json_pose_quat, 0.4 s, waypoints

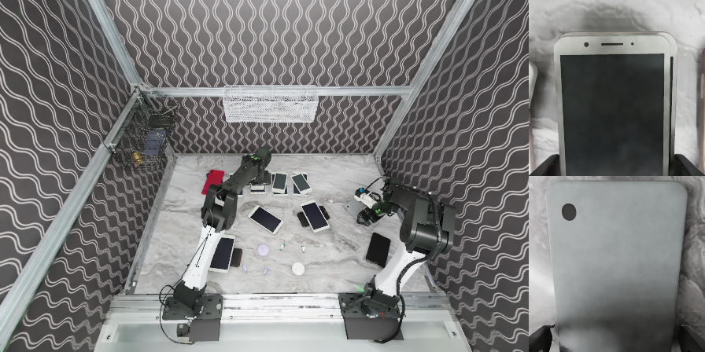R 348 -400 16, 19 14 -97, 55 -83 -2, 89. L 528 88 37, 36 1 -93, 1 -100 0, 77. Camera -116 61 900, 62 -1 -78, -1 -100 0
{"right": {"position": [0.348, -0.400, 0.016], "rotation": [0.042, -0.951, -0.286, -0.111], "gripper": 0.089}, "left": {"position": [0.528, 0.088, 0.037], "rotation": [0.002, -0.983, -0.006, -0.182], "gripper": 0.077}}

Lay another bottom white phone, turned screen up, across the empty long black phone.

{"right": {"position": [0.349, -0.399, 0.019], "rotation": [0.043, -0.950, -0.286, -0.113], "gripper": 0.037}, "left": {"position": [0.528, 0.087, 0.018], "rotation": [0.002, -0.983, -0.010, -0.182], "gripper": 0.036}}
